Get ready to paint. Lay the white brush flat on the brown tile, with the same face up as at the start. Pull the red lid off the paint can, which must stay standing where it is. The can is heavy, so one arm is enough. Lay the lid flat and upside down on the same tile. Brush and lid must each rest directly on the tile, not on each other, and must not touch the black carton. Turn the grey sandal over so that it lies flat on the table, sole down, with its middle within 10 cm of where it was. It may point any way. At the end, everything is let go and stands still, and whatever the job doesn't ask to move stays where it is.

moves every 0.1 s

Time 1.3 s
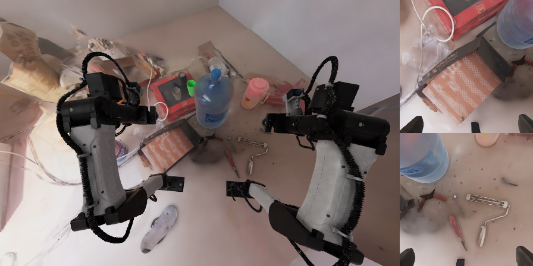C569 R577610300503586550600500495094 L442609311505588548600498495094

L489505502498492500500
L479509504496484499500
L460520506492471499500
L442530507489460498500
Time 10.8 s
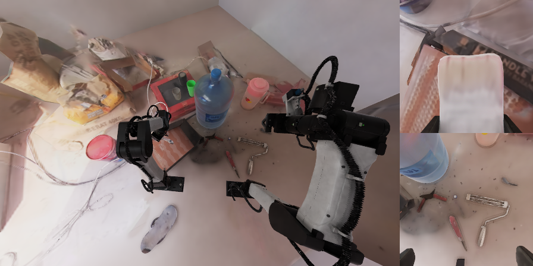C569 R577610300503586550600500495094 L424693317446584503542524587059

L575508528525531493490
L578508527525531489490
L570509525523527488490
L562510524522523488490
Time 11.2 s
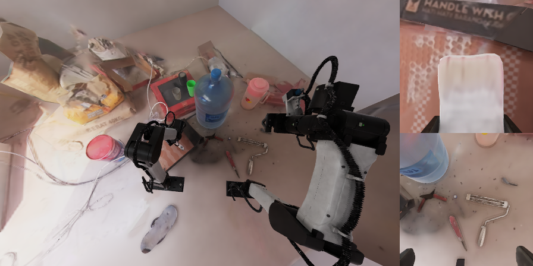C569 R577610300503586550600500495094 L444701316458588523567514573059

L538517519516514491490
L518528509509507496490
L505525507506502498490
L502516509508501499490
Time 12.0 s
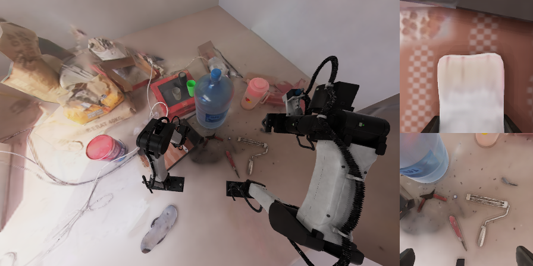C569 R577610300503586550600500495094 L452713317466588533576505565059

L502496507506501499490
L502496506506501499490
L502496506506501499490
L502497506506501499490
L502497506505501499490
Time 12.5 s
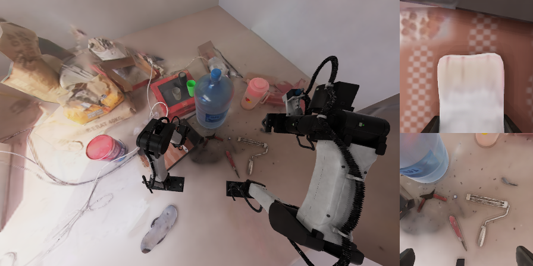C569 R577610300503586550600500495094 L452713317466588534576504565059

L502496506505500499490
L502496506504500499490
L502496506504500499490
L502496506504500499490
L502497506504500499524
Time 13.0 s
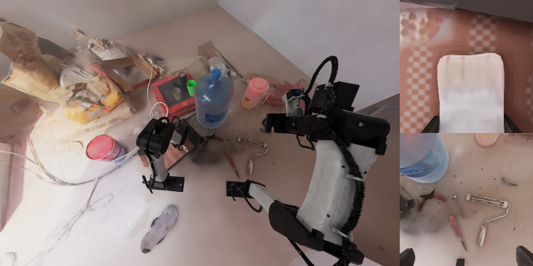C569 R577610300503586550600500495094 L452713317467588534576504565059

L502497505504500499524
L502497505504500499522
L501497502
L500497501
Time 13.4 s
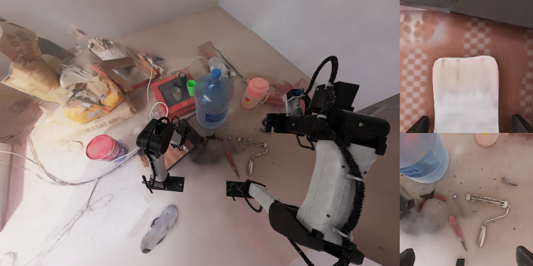C569 R577610300503586550600500495094 L453713318468587537576501565082

L500497500
L500497500
L501486501503501500500
L502475503506502499500
L503459507510510496500
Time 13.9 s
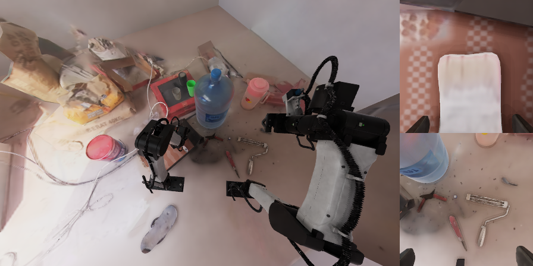C569 R577610300503586550600500495094 L453711317469587539577499564082

L504448512512519494500
L481456510510523495500
L457469509507523498500
L439483502505523502496
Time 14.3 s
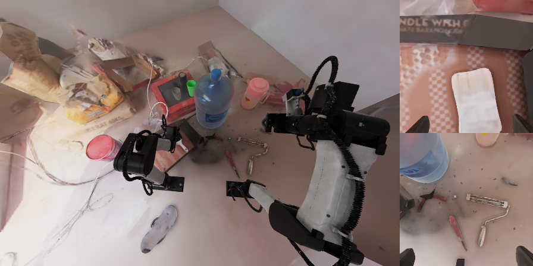C569 R577610300503586550600500495094 L447699318479585549585490552082

L440487499506526505500
L445484499510529508495
L446480502514530512500
L444477500517530517500
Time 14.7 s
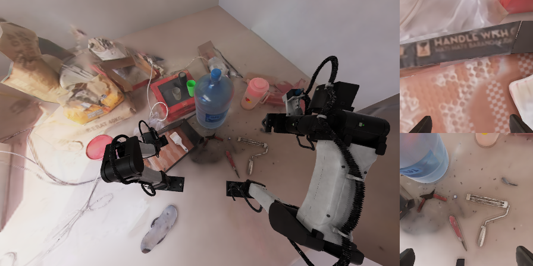C569 R577610300503586550600500495094 L422699310484583553593495537077

L442475498519530521500
L440474494519529527495
L439475490519529531495
L438476483516528537495
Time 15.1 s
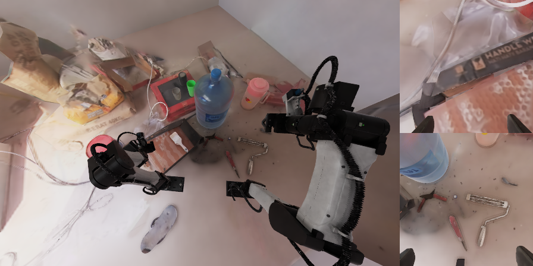C569 R577610300503586550600500495094 L401696303478572566597510521072

L436474478515527541500
L434472474513526547500
L431469472512525552500
L428467469509524558495
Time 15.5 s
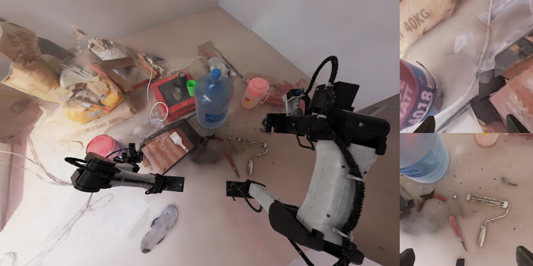C569 R577610300503586550600500495094 L380695290465556575590543509069

L428466466505524562495
L432469461501523564495
L436472457497521565500
L441480455494517558500
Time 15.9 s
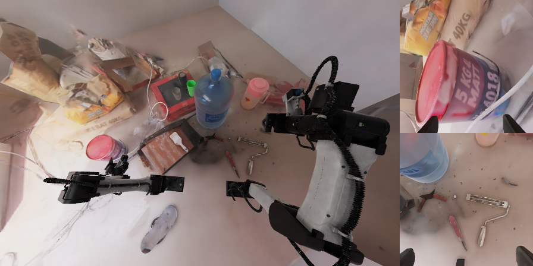C569 R577610300503586550600500495094 L355691275451533581555584499064

L445485454493513552500
L455491476493512541500
L465496497494512533500
L479499514497510521500
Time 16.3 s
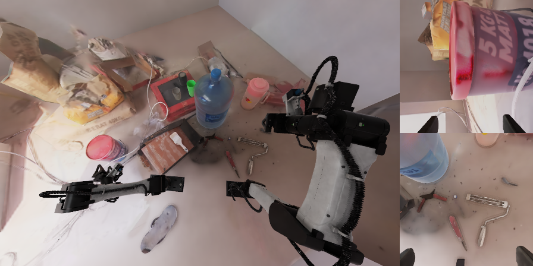C569 R577610300503586550600500495094 L339691265446520582519598489064

L487501521499508513500
L494499517500506507500
L496497509500504505500
L495496501501502504500
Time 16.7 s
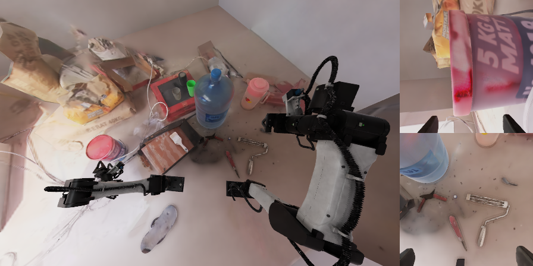C569 R577610300503586550600500495094 L338692270449517584513598488064

L495496499501502503500
L495497499501502503500
L496498499
L498499500
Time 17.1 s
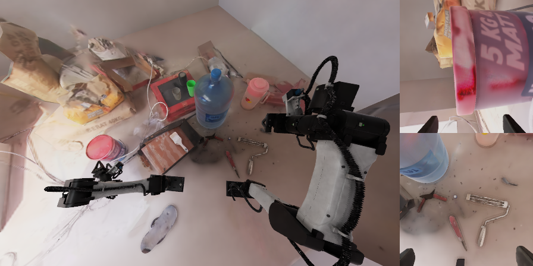C569 R577610300503586550600500495094 L336691270449516585510599488064

hold
hold
hold
hold
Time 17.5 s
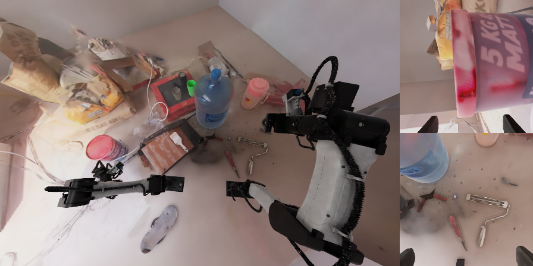C569 R577610300503586550600500495094 L337691271450515586509599488064

hold
hold
hold
L499501505500499499495
L499501510500499499495
